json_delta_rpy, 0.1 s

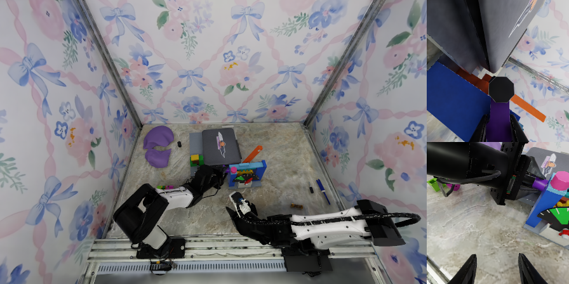R 133 1 155, 71 48 -52, 57 -82 2, 48. L 313 22 130, 65 -66 -38, 53 4 85, 23. Camera -116 85 900, 62 -1 -78, -1 -100 0

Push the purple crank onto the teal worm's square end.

{"right": {"grip": 0.53}, "left": {"position": {"x": 2.4, "y": 4.5, "z": -4.1}, "rotation": {"roll": 0.8, "pitch": 0.5, "yaw": 1.3}, "grip": 0.15}}
